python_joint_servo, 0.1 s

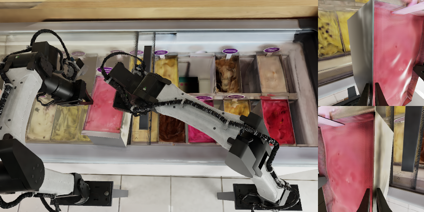R joints 58 126 118 -54 -4 67, 270 154 178, 18 43 -89, -9 -89 -45, 10. L joints 7 92 78 -78 24 9, 278 271 187, 0 -42 -91, -3 -91 42, 8. Camera 1 3 891, 35 5 -94, 2 -100 -5
right.servo_j([1.016, 2.192, 2.051, -0.950, -0.077, 1.173])
right.gripper.move(0.010)
left.servo_j([0.114, 1.611, 1.354, -1.363, 0.426, 0.156])
left.gripper.move(0.008)

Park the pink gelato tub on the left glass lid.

right.servo_j([0.998, 2.159, 2.051, -0.935, 0.008, 1.161])
right.gripper.move(0.000)
left.servo_j([0.146, 1.585, 1.378, -1.302, 0.536, 0.175])
left.gripper.move(0.000)
